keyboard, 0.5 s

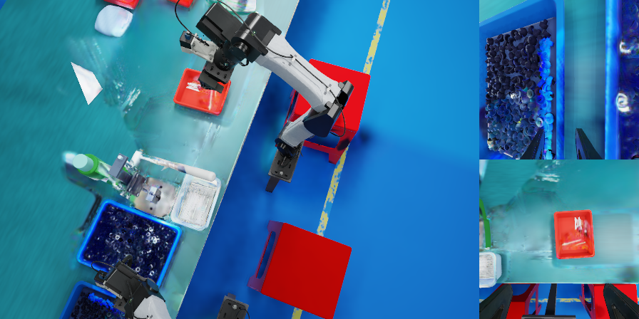R -76 796 460, -43 89 16, 35 0 94, 92. L -341 1053 -144, -53 82 -21, 32 43 85, 32. Camera 1251, 0 97 26, 100 0 0

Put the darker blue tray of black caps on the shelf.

L> a4 f21 s10 x1
